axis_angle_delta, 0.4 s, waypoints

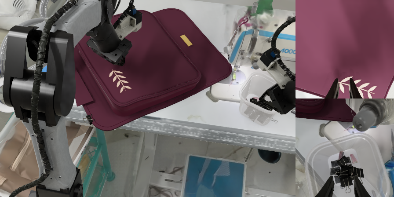R 360 -185 83, 39 41 -82, 73 -69 0, 33. L 388 212 115, 24 -17 -96, -50 -87 3, 19. Camera -211 28 821, 57 10 -82, 17 -99 0

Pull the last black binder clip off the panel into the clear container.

right position: -0.5 1.1 6.4; rotation: 0.53 -0.79 -0.32 5.6; gripper: 2.8
left position: -10.5 5.3 -1.6; rotation: 0.14 0.00 -0.99 13.7; gripper: 4.5
